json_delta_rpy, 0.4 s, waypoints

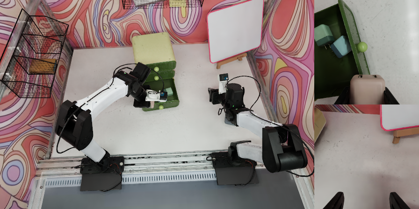R 335 -261 101, 86 12 -50, 13 -99 -1, 58. L 259 76 126, 10 -34 -94, -98 15 -15, 41. Camera -188 39 933, 47 0 -88, -4 -100 -2

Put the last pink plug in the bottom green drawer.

{"right": {"position": {"x": -0.1, "y": 0.1, "z": -0.1}, "grip": 0.62}, "left": {"position": {"x": 75.3, "y": -8.0, "z": -12.8}, "rotation": {"roll": 0.8, "pitch": -8.8, "yaw": 14.2}, "grip": 0.27}}
